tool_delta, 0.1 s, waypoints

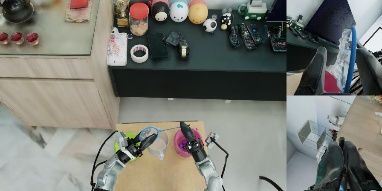R 128 872 331, -44 -31 85, 14 91 40, 4. L -1 892 311, 74 -23 63, 43 -57 -70, 35. Camera 1295, -2 89 46, 100 2 0

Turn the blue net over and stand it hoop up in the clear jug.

R500500500500499501496 L500501500500500500485
